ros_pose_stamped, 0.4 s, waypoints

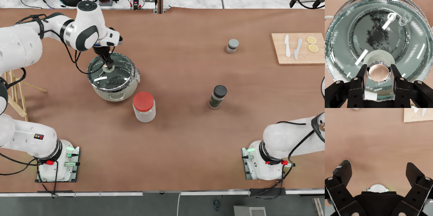R 503 -571 489, 0 1 -100, -7 -100 -1, 88. L 405 271 221, -4 2 -100, -78 -63 2, 41. Camera -223 -5 1148, 39 0 -92, 0 -100 0
right_pose: {position: {x: 0.5030, y: -0.5713, z: 0.4894}, orientation: {x: -0.999, y: 0.033, z: 0.000, w: 0.004}}
right_gripper: {position: 0.0878}
left_pose: {position: {x: 0.4049, y: 0.2710, z: 0.2213}, orientation: {x: -0.902, y: 0.430, z: 0.022, w: 0.002}}
left_gripper: {position: 0.0410}

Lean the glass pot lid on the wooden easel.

left_pose: {position: {x: 0.3580, y: 0.3542, z: 0.3632}, orientation: {x: -0.947, y: 0.304, z: 0.030, w: -0.098}}
left_gripper: {position: 0.0014}
